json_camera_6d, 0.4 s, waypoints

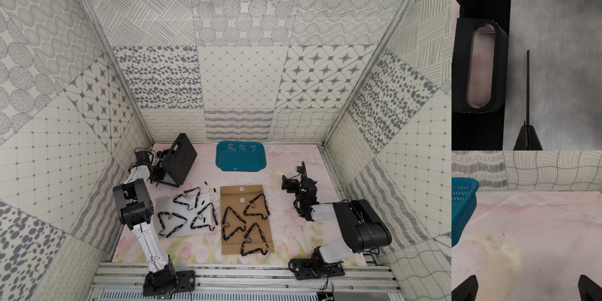R 352 142 956, 2 -46 89, 100 1 -2, 93. L -359 129 1040, 14 15 98, 97 18 -17, 2. Camera 915, -1 -65 -76
{"right": {"position": [0.352, 0.142, 0.956], "rotation": [-0.001, -0.887, -0.462, 1.000, 0.008, -0.017], "gripper": 0.093}, "left": {"position": [-0.359, 0.129, 1.040], "rotation": [0.199, -0.972, 0.124, 0.969, 0.177, -0.171], "gripper": 0.002}}

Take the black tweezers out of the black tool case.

{"right": {"position": [0.352, 0.142, 0.956], "rotation": [-0.001, -0.887, -0.462, 1.000, 0.008, -0.017], "gripper": 0.093}, "left": {"position": [-0.361, 0.115, 1.045], "rotation": [0.237, -0.971, 0.035, 0.958, 0.227, -0.173], "gripper": 0.000}}
